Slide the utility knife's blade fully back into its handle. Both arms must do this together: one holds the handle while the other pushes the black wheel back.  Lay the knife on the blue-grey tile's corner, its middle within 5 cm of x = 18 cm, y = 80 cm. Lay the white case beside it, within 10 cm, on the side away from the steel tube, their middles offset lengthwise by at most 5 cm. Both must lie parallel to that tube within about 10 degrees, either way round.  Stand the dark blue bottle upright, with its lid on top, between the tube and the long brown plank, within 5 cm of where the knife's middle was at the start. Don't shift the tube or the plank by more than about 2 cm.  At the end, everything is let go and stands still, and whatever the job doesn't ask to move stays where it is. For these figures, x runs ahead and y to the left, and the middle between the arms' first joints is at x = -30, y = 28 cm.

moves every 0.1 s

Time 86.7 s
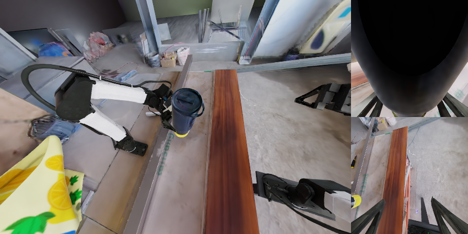C554 R600571304498576565595521478091 L495601309569519431430497429082

L512490479495513494490
L511493479495512494490
L511494477495513493490
L508493479495512494490
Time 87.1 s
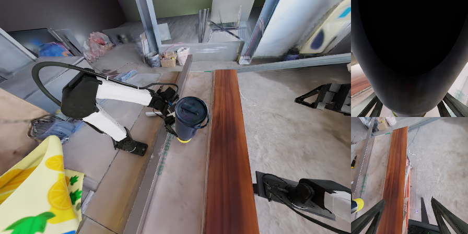C554 R600571304498576565595521478091 L498603302562520424423497437082

L506491487494508494490
L505492493495506493490
L503494494494505494490
L501497493492505496490
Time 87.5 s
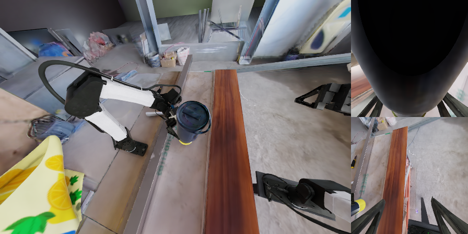C554 R600571304498576565595521478091 L500604301559520422421500439082

L501498493493505496490
L498500492491505498490
L498501491491505498490
L498501491492505497490
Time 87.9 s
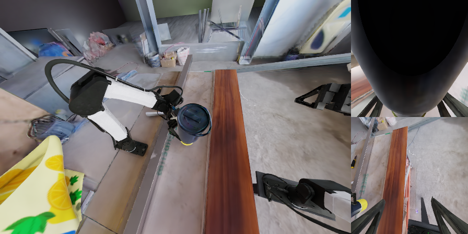C554 R600571304498576565595521478091 L501606300559520422420502440082

L496499491491505498490
L495497492491505499490
L495496493491504499490
L497493494492504496490
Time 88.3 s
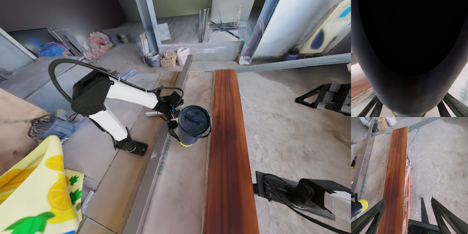C554 R600571304498576565595521478091 L501608299558521421419500441082

L497491495492504496490
L496492493491504497490
L497492494492504496490
L498490495494503496490
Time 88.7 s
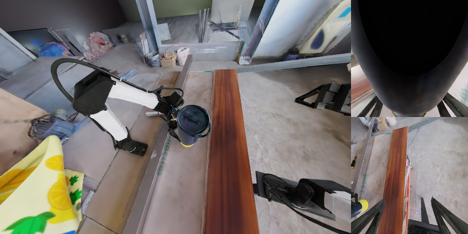C554 R600571304498576565595521478091 L501607299557517420418500442082

L497492496494502498490
L497495497496502499490
L498497498497501500490
hold
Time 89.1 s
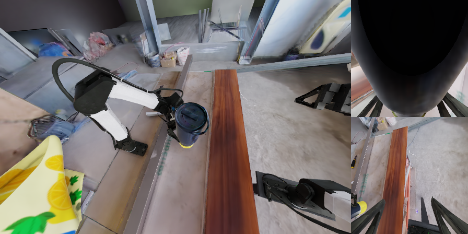C554 R600571304498576565595521478091 L500606298555513418417497444082

hold
hold
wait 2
L500509501
L500518501
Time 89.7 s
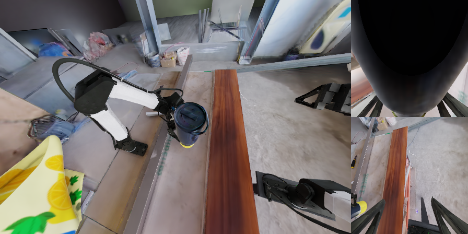C554 R600571304498576565595521478091 L501606298556512418417500444082

L499524500
L498525499
L498519499
L498515500
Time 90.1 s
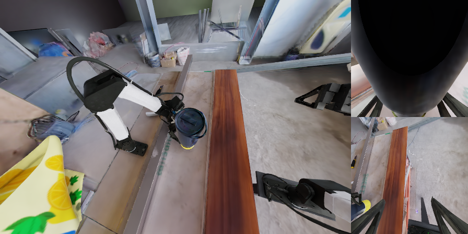C554 R600571304498576565595521478091 L501612298556512418417500444082

L498513500
L499513500
L499510500
L498510500
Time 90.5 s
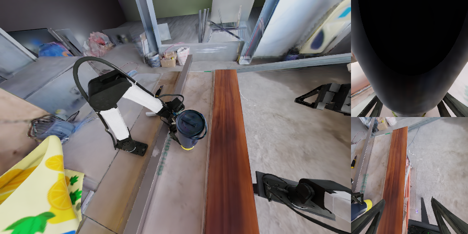C554 R600571304498576565595521478091 L501615298555512418417499444082

L498510499
L498512499
L498510499
L498508499
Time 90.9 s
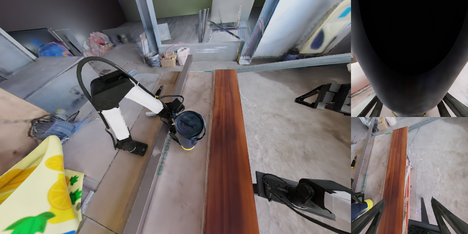C554 R600571304498576565595521478091 L501616298555511418417501444082

L498508500500499503490
L498508500500499503490
L498508499500499504490
L498508500500499504490
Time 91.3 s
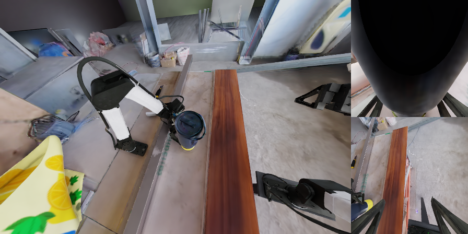C554 R600571304498576565595521478091 L501616298555511417417501444082

L498508500500499504490
L498508500501499503490
L498508500501499503490
L499507500501499503490
L499507500501499503490
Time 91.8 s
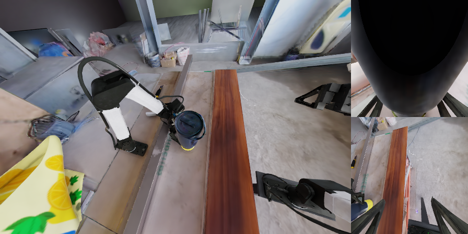C554 R600571304498576565595521478091 L500616298555510417417500445082

L499504500501499503514
L499502500501499503510
L496501505502497502508
L495499512503494501500
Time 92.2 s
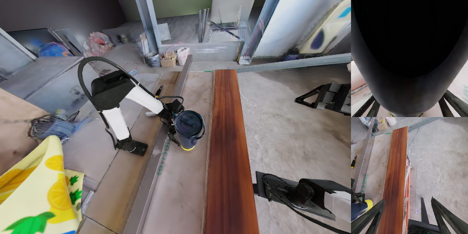C554 R600571304498576565595521478091 L500617298555510417417497445091

L491499516504491500500
L489497520505490499500
L490494520505490499500
L491492521506490497500
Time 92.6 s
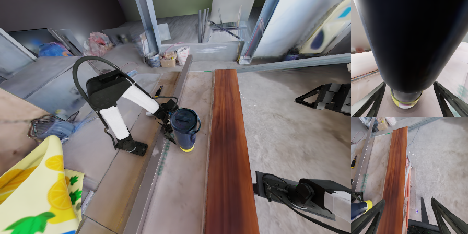C554 R600571304498576565595521478091 L495618301561510421422491438091

L492490518508491496500
L494488516508492496500
L495477514508493496500
L495469514507493497500
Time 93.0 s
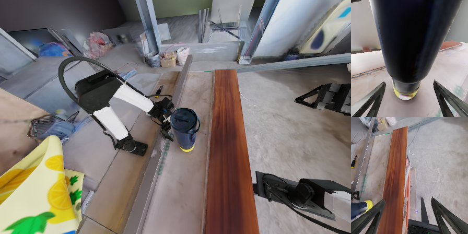C554 R600571304498576565595521478091 L491615304567510426427491432091

L493453515508492496500
L492443516509491495500
L499455516511493493500
L505473515512496493500
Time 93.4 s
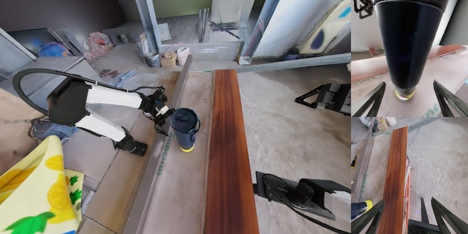C554 R600571304498576565595521478091 L487601306572510431432492428091

L505489511508497497500
L505492510507497498500
L505493511508497497500
L505493510507497498500
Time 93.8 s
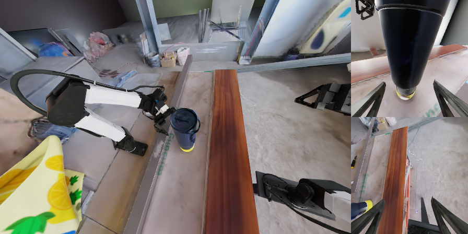C554 R600571304498576565595521478091 L487600307573511432432493427091

L504493508507498498500
L503495505505499498500
L502498503503499499500
hold
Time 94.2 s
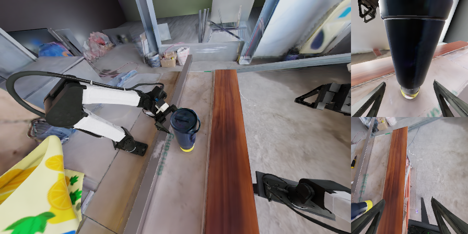C554 R600571304498576565595521478091 L488598309574513434433498426091

hold
hold
hold
hold
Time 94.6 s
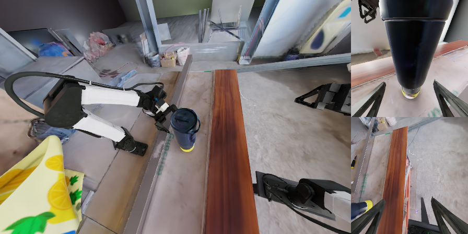C554 R600571304498576565595521478091 L488598309574513434434499425091

hold
hold
hold
L499501499
L499501499
L499501499
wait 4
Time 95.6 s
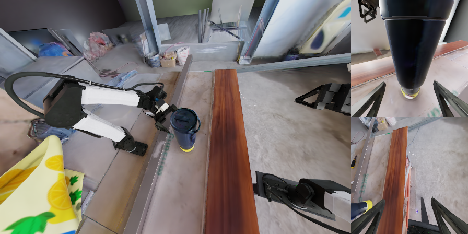C554 R600571304498576565595521478091 L488598309574513434434499425091

L497501502500498502482
L495502505501496504482
L493503509504494505491
L493504511506492506500
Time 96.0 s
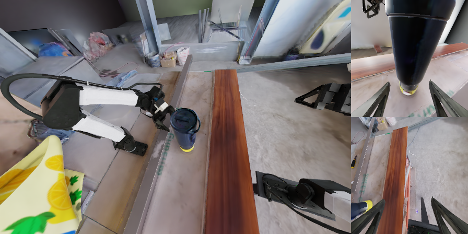C554 R600571304498576565595521478091 L486599310576515436437493423074

L489506518509489509500
L485509521510485513500
L483512526511484516500
L482513527511484518500
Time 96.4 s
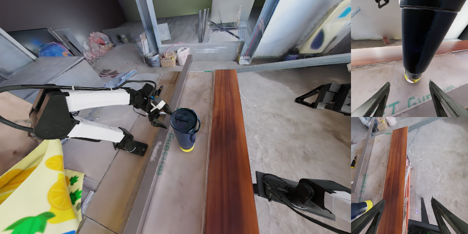C554 R600571304498576565595521478091 L480600316582530451451491413074

L481515529510484520500
L481512532512485520500
L481509535512485521500
L480508537512486521500
